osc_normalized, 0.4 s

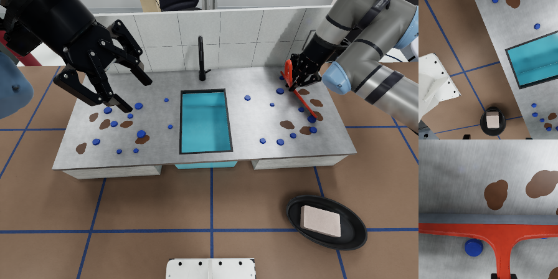R 642 -292 197, -10 27 -96, -94 -33 0, 19. L 395 126 438, -19 -49 -85, 93 -36 -1, 66. Camera 154 -2 700, 49 0 -87, -2 -100 -1

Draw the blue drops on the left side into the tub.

[-0.044, 0.132, 0.001, 0.000, 0.000, 0.000, 1.00, 0.000, 0.000, 0.000, 0.000, 0.000, -0.004, -0.51]
